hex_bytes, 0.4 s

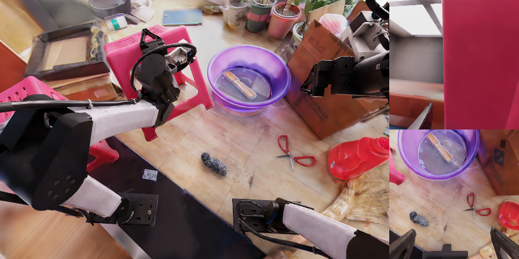R 290 288 238, 3 89 46, 100 1 -7, 92. L -146 306 445, -37 -16 91, -7 99 15, 51. Camera 695, -2 90 44, 100 3 0

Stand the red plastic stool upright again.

80080080080080080000086D95160D70488C7DF610
